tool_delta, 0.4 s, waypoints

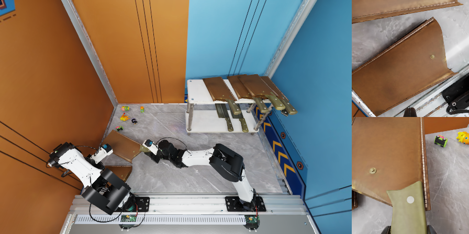R -177 792 399, -84 40 37, 38 -5 92, 35. L -381 729 269, 20 96 19, 80 -4 -60, 0. Camera 891, -1 77 64, 100 1 0

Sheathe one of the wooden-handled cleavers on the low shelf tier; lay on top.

R566607423469530502465 L505498496500503500500
